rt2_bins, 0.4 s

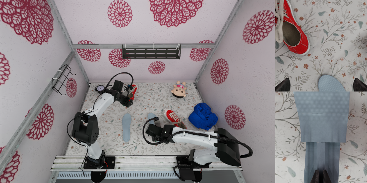R 165 -82 78, 41 2 -91, 14 -99 3, 7. L 397 131 158, 37 -41 -83, -67 -74 7, 88. Camera -122 57 890, 64 0 -77, 0 -100 0

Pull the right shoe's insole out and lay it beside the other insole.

0 133 160 112 127 129 119 255 130 143 128 131 128 136 1
